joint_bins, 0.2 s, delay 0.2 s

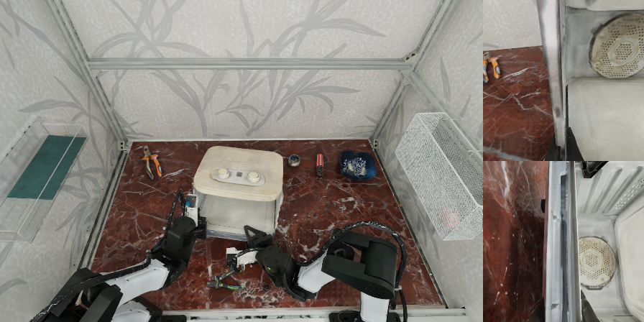R joints 65 109 28 64 33 -69, 259 27 87, 84 49 -24, 31 -7 95, 23. L joints -30 71 15 34 -21 -7, 320 190 118, 93 -13 -36, -14 -99 -2, 3. Camera -119 48 904, 64 -1 -77, -1 -100 0

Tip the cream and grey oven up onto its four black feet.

128 127 128 126 128 130 174 125 128 131 122 124 127 0
